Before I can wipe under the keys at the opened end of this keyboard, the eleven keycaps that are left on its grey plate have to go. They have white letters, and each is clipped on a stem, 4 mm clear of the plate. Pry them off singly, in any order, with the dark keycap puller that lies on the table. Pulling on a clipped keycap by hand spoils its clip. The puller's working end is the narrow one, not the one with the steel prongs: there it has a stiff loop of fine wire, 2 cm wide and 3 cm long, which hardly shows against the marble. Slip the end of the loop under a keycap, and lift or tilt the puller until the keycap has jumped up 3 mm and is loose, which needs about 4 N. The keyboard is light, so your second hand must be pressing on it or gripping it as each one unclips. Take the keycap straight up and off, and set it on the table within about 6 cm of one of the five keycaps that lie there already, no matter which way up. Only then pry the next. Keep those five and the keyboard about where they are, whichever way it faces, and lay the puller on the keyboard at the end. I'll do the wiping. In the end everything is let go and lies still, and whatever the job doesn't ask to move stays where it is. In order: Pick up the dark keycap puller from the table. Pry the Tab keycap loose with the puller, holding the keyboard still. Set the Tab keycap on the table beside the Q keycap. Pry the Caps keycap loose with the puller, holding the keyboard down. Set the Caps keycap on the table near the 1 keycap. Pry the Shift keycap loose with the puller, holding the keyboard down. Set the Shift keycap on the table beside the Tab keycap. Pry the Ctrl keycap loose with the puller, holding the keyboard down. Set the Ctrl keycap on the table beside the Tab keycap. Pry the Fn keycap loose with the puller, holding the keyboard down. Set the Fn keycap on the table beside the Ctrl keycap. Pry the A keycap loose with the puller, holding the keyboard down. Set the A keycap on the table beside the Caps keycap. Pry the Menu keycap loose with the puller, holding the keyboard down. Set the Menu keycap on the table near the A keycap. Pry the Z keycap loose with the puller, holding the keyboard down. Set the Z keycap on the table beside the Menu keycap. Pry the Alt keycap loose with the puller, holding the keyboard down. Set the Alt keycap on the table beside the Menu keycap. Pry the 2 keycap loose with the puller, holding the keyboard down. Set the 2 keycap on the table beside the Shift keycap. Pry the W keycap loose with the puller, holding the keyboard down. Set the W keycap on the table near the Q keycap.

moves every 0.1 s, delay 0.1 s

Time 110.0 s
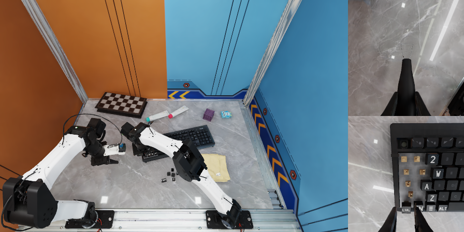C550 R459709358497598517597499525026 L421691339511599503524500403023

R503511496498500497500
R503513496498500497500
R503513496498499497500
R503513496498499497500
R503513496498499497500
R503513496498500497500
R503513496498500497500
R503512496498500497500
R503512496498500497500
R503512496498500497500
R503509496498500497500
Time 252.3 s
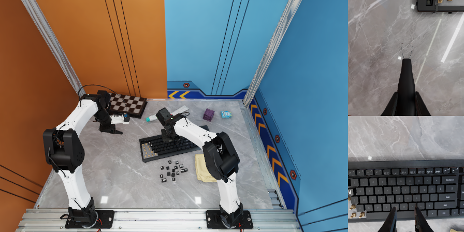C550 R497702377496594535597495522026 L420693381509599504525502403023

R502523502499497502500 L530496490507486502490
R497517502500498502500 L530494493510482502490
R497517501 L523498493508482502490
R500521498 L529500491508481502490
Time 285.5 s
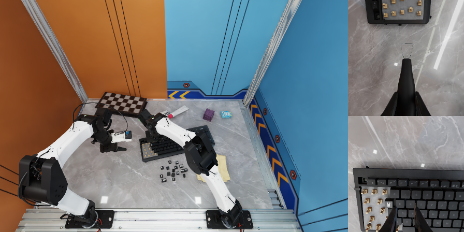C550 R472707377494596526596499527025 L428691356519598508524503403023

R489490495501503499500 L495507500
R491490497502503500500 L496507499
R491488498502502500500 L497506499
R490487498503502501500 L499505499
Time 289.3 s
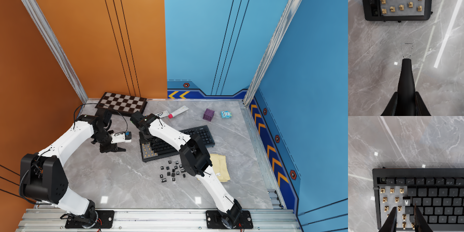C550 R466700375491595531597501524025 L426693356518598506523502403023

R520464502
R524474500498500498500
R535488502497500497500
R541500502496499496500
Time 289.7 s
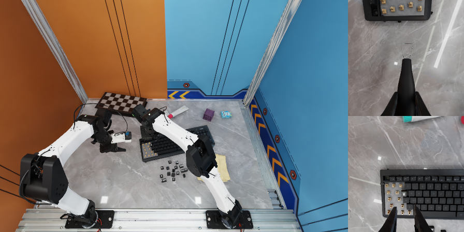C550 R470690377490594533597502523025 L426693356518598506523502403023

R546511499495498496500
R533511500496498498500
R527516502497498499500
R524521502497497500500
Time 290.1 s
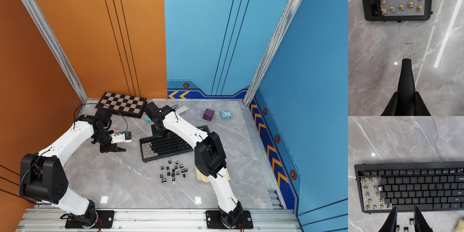C550 R484692377496596529598498521025 L426693356518598506523502403023

R530527501496497499500
R524521502497497500500
R519524504499498501500
R514529503500497502500
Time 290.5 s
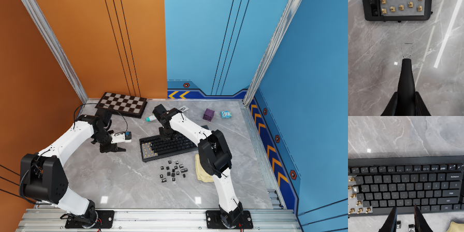C550 R494700377499597525598495521025 L426693356518598506523502403023

R511528501500497502500
R506524502500497502500 L512499509
R500517504501498503500 L525498517
R497511503501498503500 L523497517
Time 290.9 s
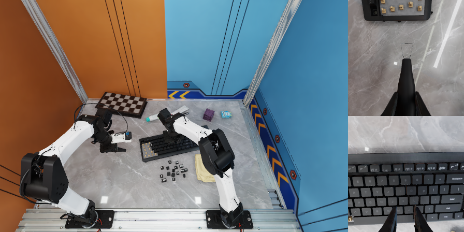C550 R497707377499597525597495523025 L429694357518598504522500402023

R498512501499498502500 L527494521
R499513499 L528493523502497500490
R500515498 L528494525502497500490
R501517497 L529499523501497501490
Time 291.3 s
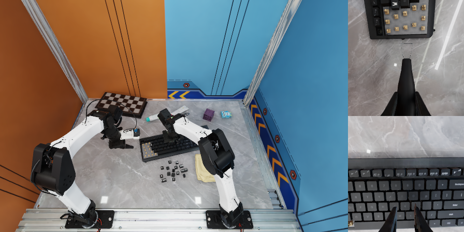C550 R496708378497596527597496523025 L439694363519598504520500402023

R501518496497499501500 L524502519501496501490
R502519496497499500500 L522502519502496501490
R502518496497499500500 L519501517503497500490
R502516496497499500500 L513498515503497500490
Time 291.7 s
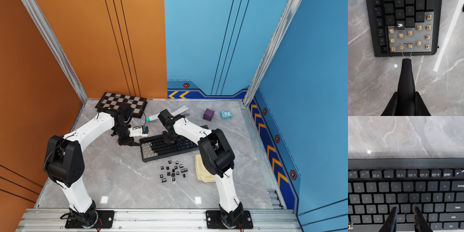C550 R496709378497596527597497523025 L446697367518598502521499402023

R502517496497499500500 L509500513503497500490
R502517496497499500500 L506502511503497500490
R502517496496499500500 L506504509503498500490
R502517496496499500500 L505505508503498500490
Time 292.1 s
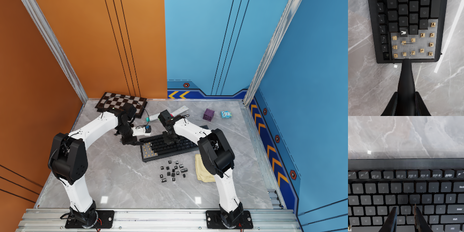C550 R496710378496596528597497523025 L448698369518598504522499403023

R502518496496499500500 L505506506
R502519496496499500500 L504509505
R503519495496499499500 L503510503
R503519495496499499500 L502507503
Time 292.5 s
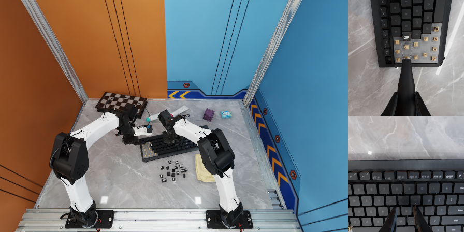C550 R496710379496596528597497523025 L449700370519598505523501403023

R503519495496499499500 L501504503
R503519495496499499500 L500501503
R503519495496499499500 L500501502
R503517495496499499500 L500501502
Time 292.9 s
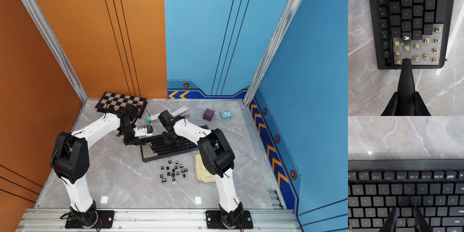C550 R496711378496596528597497524025 L450701370518598505523501403023

R502513497497499499500 L500501502
R501507498
R501507498
R501507498
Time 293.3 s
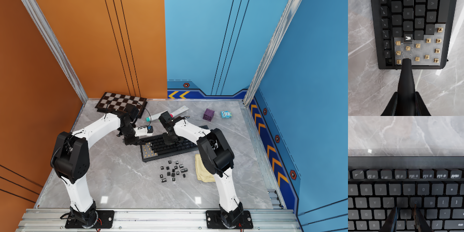C550 R497713378496596526597498524025 L450701370518598506524501403023

R501507498
R501507498
R501507498
R501507498
R501507498
R501507498
R501507498
R501507499 L500502500
R500507499 L500504500499500501490
R500507499 L500506500
R500507499 L500508499498500501490
R500507499 L499507499
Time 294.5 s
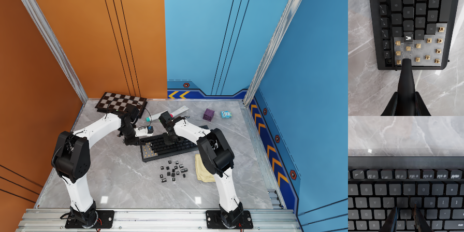C550 R496713378496596526597498525025 L450703370517598505524501403023

R500507499 L499506499498500501490
R500507499 L499506499
R500507499 L499507499
R500507499 L500505500
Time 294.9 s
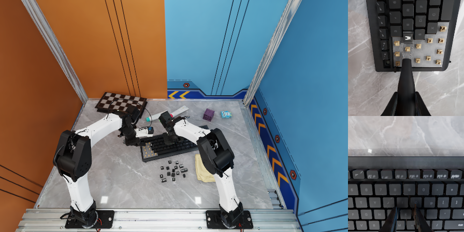C550 R496713378496596526597498525025 L450704370516599503524499403023

R500507499 L501502500
R500507499 L502502501500501500490
R500506499 L503501501
R500507499 L504500501501501500490
R500507499 L504500502
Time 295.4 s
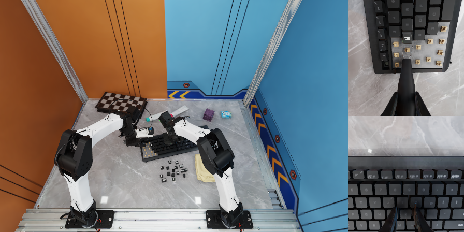C550 R496713378496596526597498525025 L450705370516599503523499403023

R500507499 L503500502
R500507499 L501500502
R500507499
R500506499
R500507499
R500507499
R500507499
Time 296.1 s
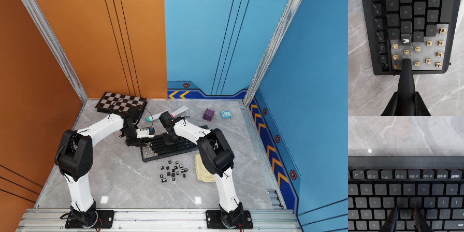C550 R496713378496596526597498525025 L451705370516599503523499403023

R500507499
R500507499
R500507499
R500507499
R500507499
R500507499
R500508499 L500501500
R500509500
R500509500 L500501502494500498490
R500508500 L500501504489500497490
R500508500 L500502506483501495490
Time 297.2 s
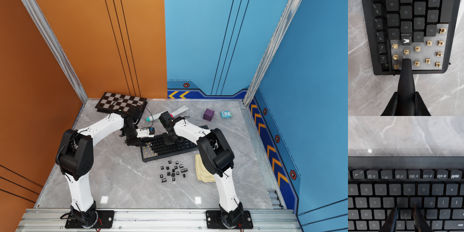C550 R496713378496596526597498525025 L451705371515599499523495403023

R500508499 L500503506479501492490
R500508500 L501504506478501491490
R500509500 L501504505478500491490
R500508500 L495503500485500493490
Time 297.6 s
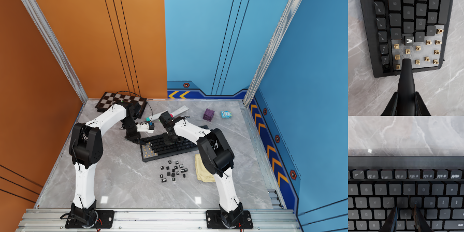C550 R496713378496596526597498525025 L450704374520595477522473406023

R500508500 L488502496491500495490
R500508499 L487499494497500497490
R500508500 L487495494500500499490
R500508500 L490485494503500500490
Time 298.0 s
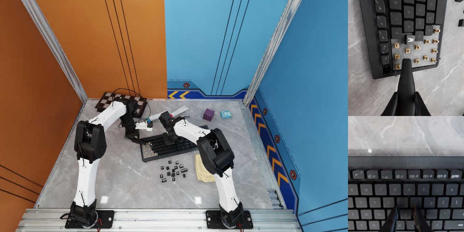C550 R496713378496596526597498525025 L449705374526592472521466408023

R500508500 L494473493506501502490
R499494502501500501500 L487468489509500503490
R497478504505500503500 L480465484511500503490
R496464506508500505500 L474465481512499502490
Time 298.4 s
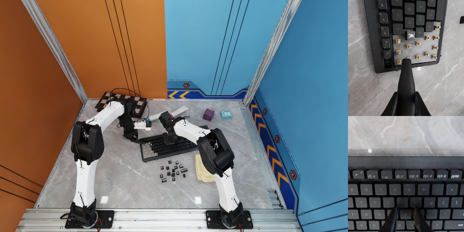C550 R496713378495596526597498525025 L447701373522595478521473406023

R496461507508500506500 L479471486510500501490
R486457505507500505500 L472479484511499501490
R476454503506500504500 L467487479512500501490
R469452501505501503500 L462489472513501502490
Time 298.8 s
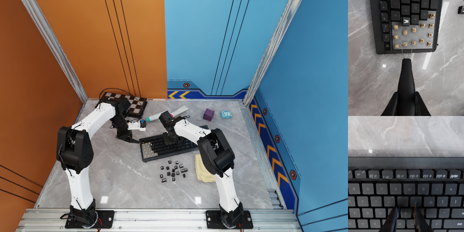C550 R496710378495596527597498525025 L439697368520597488524483405023

R459459498504501502500 L463486477516502502490
R456475491500502500500 L466487482517502501490
R465487488498503498500 L472492484514502501490
R469493487497504497500 L482495490509503501490
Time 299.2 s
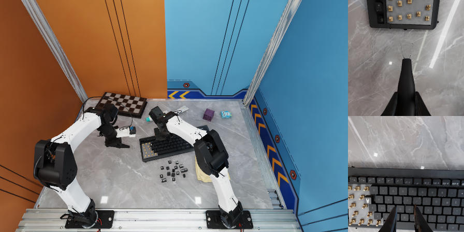C550 R481704378491595528596501527025 L428694361518598501526497403023

R474491490499504497500 L492495495506503500490
R474487493500504498500 L497495497504503499490
R478486493501504499500 L498496494502502499490
R484488494501504499500 L497495493
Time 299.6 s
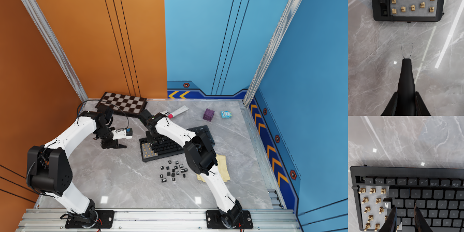C550 R472707376494597525596499527025 L426694361517598506525501403023

R490490496501504499500 L497494492
R492491498502503499500 L498495493
R493490498502503499500 L499496494
R492488498503502500500 L501499495
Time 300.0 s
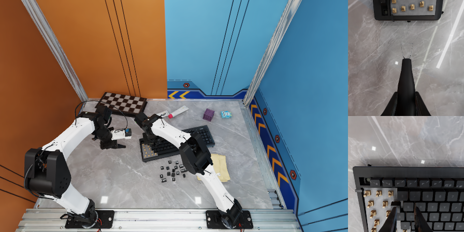C550 R470711375497597522597497525025 L425693361518598508524503403023

R490486499503502501500 L501501496
R490488498503502501500 L501501497
R490490498503502500500 L501500498
R492490498503502500500
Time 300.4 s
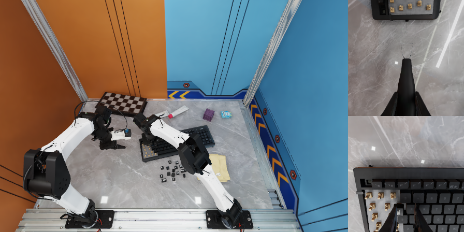C550 R469711375497597523597497525025 L425693360517598506523502403023

R493489498
R495490497
R495489497
R495489497
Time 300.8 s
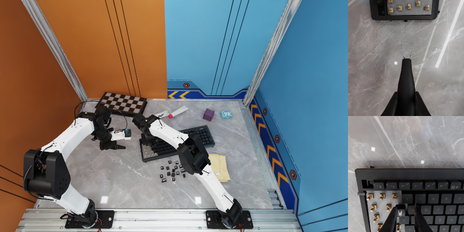C550 R468711375497597523597497525025 L425693359518598506523502403023

R495489497
R495490498
R497490499
R500491502
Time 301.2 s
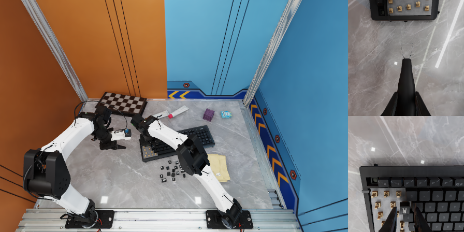C550 R466710374497597524597497524025 L425693359518598506523502403023

R502493503
R502494503
R501494503
R501494503
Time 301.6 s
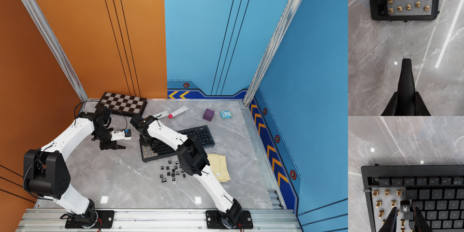C550 R467710374498597524597496524025 L425693359518598506523502403023

R500495502
R500496501
R499496500
R499496501
R499496501
R499496501
R499496500
R499497500
R499497500
R499497501
R500497501
R499500501
R499503500500499500500
R499504500
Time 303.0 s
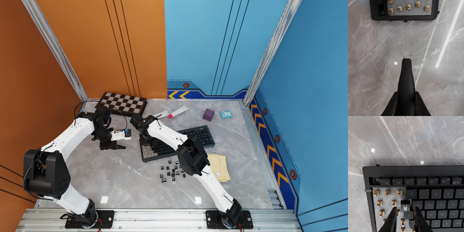C550 R467709374497597525597497524025 L425693359518598506523502403023

R500507500
R500509500
R500511499498499499500
R500513499
R501513498
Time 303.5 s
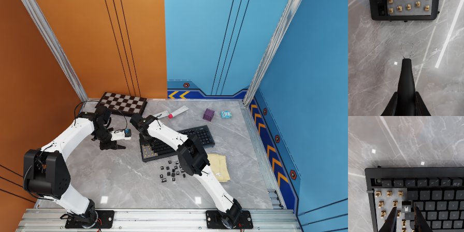C550 R466709374497597525597497524025 L425693359518598506523502403023

R501512498
R501512498
R501512498
R500512498
R501512498
R501512498
R501512498
R501511498
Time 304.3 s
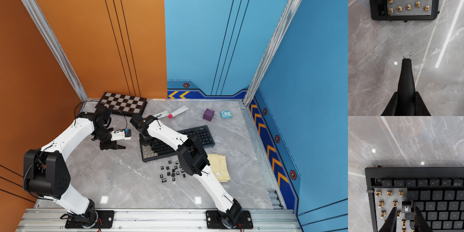C550 R466710374497597525597497525025 L425693359518598506523502403023

R501508499
R500504499
hold
hold
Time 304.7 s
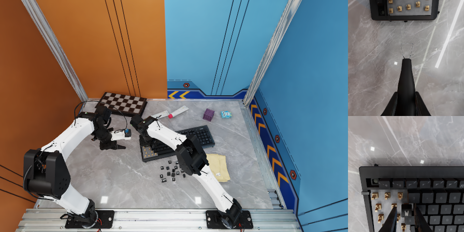C550 R466712374498597523597496525025 L425693359518598506523502403023

hold
R500498500501501500495
R500496501501501500495
R500496501501501500494
R500495500501501501494
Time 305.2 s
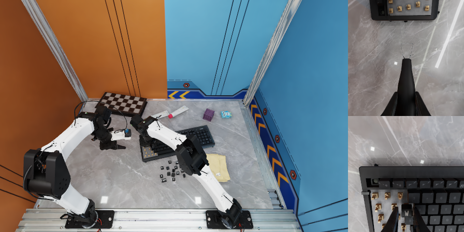C550 R466712374498597523597496525020 L425693359518598506523502403023

R500492501501501501494
R499489501502501501494
R498482501503500503494
R497476501504500504495
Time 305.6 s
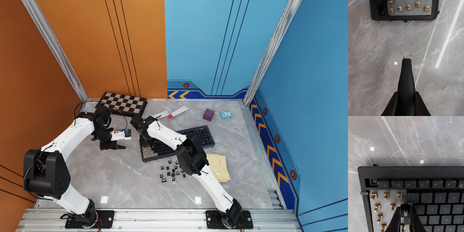C550 R467712374498597523597496525014 L425693359518598506523502403023

R498469502504501505495
R498462501505500505495
R498463501505500505507
R497466501505500505500
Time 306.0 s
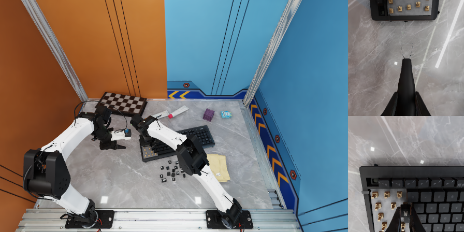C550 R467710374498597524597496525014 L425693359518598506523502403023

R497470501504500505500
R497470502504501505500
R498472501504501504500
R498474501504500504500
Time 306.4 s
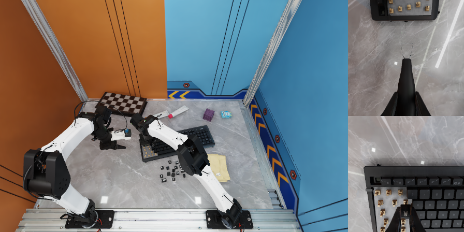C550 R466708374496597525597497525014 L425693359518598506523502403023

R498477501504500503500
R499485501502500502500
R501497500
R501505500
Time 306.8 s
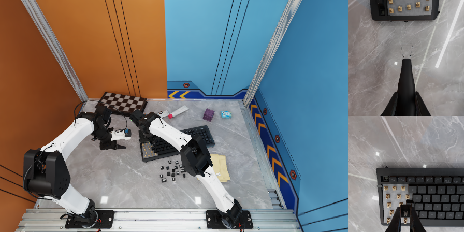C550 R466701375492596528597500525014 L425693359518598506523502403023

R501506499
R501506499
R500506500
R500505500
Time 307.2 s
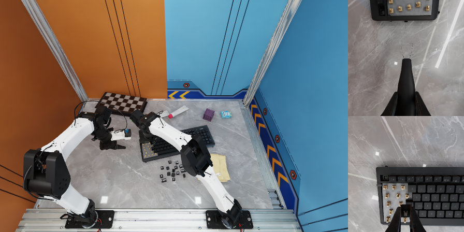C550 R466701374493596528597500525014 L425693359518598506523502403023

R500505501
R500505501
R500505501
R500506500
R501507499
R501505500
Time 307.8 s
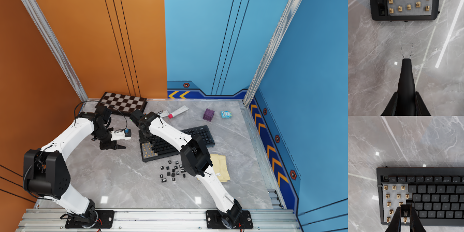C550 R466702374493596528597500525014 L425693359518598506523502403023

R501502500
hold
hold
R510499488
R519498477
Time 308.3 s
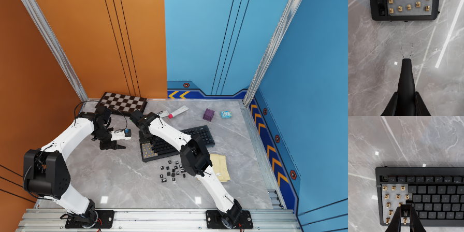C550 R466703374494596527597499525014 L425693359518598506523502403023

R523493472
R521477475504501504500
R515469477507501507500
R517474472506501506500
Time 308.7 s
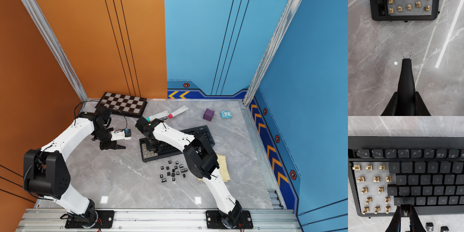C550 R477706364499598522597495524014 L425693359518598506523502403023

R510480480505500505500
R512486480504501505500
R516489478504501504500
R523490469503501503500
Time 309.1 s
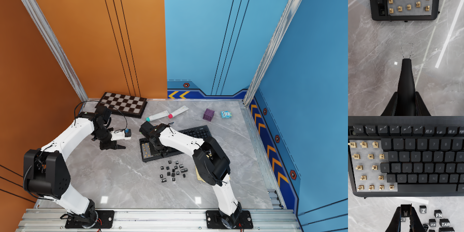C550 R484705355499597522597495524014 L425693359518598506523502403023

R514486478504501504500
R513486479504501505500
R516490478504501505500
R524495469503501503500
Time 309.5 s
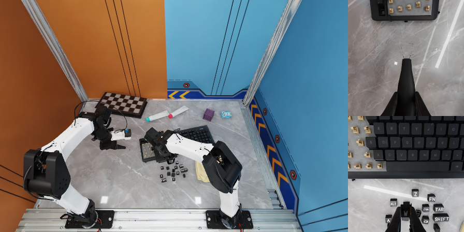C550 R490705347499597522597496524014 L425693359518598506523502403023

R516492477503500503500
R514493478504500504500
R516496477504501504500
R524501469502501503500
